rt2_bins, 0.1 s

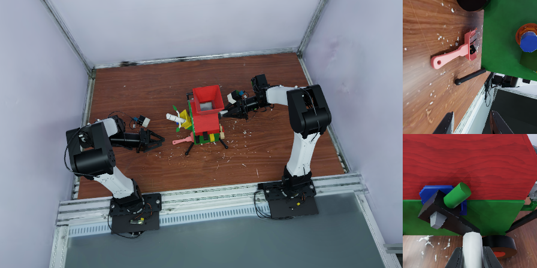R 332 -89 92, -6 94 -33, 100 6 0, 18. L 223 196 84, 4 -91 -42, 3 -42 91, 34. Camera -199 45 936, 46 -2 -89, -9 -100 -2

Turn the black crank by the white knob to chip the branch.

0 129 128 134 128 128 128 220 128 128 128 128 128 128 156
